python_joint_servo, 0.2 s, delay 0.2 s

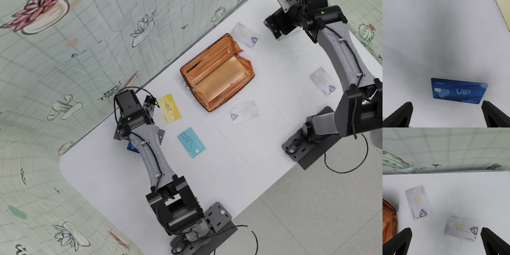R joints -27 87 65 -40 -12 -22, 343 -363 129, 50 -2 -87, -4 -100 0, 91. L joints -13 109 77 -59 -10 44, 341 189 45, 3 19 -98, -84 -53 -12, 90. Camera 173 115 1280, 7 -5 -100, -65 -76 0
right.servo_j([-0.480, 1.515, 1.127, -0.698, -0.204, -0.391])
right.gripper.move(0.091)
left.servo_j([-0.223, 1.898, 1.351, -1.026, -0.175, 0.771])
left.gripper.move(0.090)

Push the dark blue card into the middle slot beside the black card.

right.servo_j([-0.480, 1.515, 1.127, -0.698, -0.203, -0.391])
right.gripper.move(0.092)
left.servo_j([-0.211, 1.945, 1.327, -1.019, -0.121, 0.809])
left.gripper.move(0.091)
